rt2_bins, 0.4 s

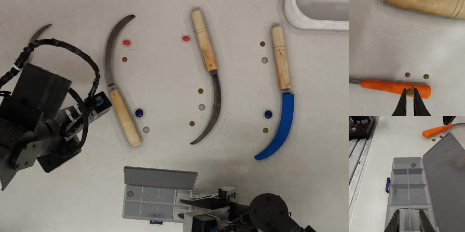R 141 -45 33, 9 88 -47, 100 -9 3, 25. L 284 183 57, 5 -3 -100, -83 -55 -2, 10. Camera 277 0 676, 7 -3 -100, 0 -100 4

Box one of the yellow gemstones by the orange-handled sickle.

0 128 128 128 128 128 128 189 92 100 133 120 120 154 245
